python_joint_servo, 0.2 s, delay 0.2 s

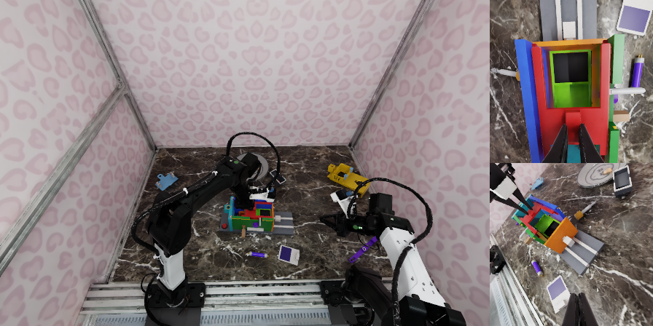R joints -17 51 36 -53 -55 -32, 205 -223 162, 43 72 -55, 57 -68 -46, 0. L joints -38 105 91 -67 14 55, 273 39 139, -5 -27 -96, -100 8 3, 13. Camera -140 64 874, 66 -1 -75, -2 -100 0
right.servo_j([-0.300, 0.893, 0.634, -0.930, -0.957, -0.554])
right.gripper.move(0.000)
left.servo_j([-0.670, 1.836, 1.592, -1.174, 0.248, 0.967])
left.gripper.move(0.013)

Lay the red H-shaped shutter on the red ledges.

left.servo_j([-0.686, 1.832, 1.564, -1.140, 0.219, 0.953])
left.gripper.move(0.000)
